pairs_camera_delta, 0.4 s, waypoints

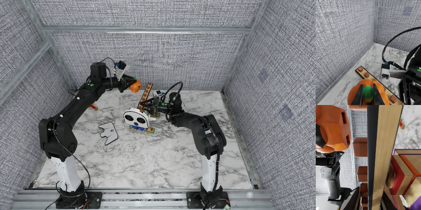R -83 1 856, -99 -11 9, 0 64 77, 27. L -128 -132 829, 84 -20 50, 49 67 -56, 14. Camera 869, 1 -64 -77

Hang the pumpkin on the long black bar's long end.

R: position x=+0 y=+0 z=+0 rotation rx=+0.1 ry=+0.0 rz=+0.0 grip=-27 | L: position x=+49 y=-33 z=+23 rotation rx=+0.4 ry=-0.9 rz=-1.0 grip=-14
